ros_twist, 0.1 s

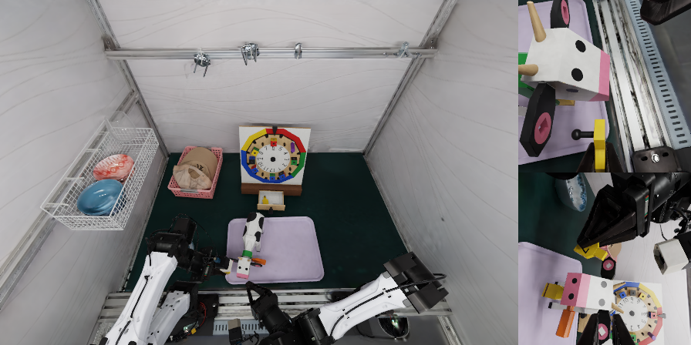R 17 88 191, 76 60 -24, 25 6 97, 14. L 73 179 145, -10 -70 -71, -98 17 -3, 5. Camera -121 64 881, 64 -1 -77, -2 -100 0

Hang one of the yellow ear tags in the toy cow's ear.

right_twist: {linear: {x: 0.000, y: 0.000, z: 0.000}, angular: {x: 0.00, y: 0.00, z: 0.00}}
right_gripper: {position: 0.014}
left_twist: {linear: {x: 0.000, y: 0.000, z: 0.000}, angular: {x: 0.03, y: -0.02, z: -0.03}}
left_gripper: {position: 0.000}
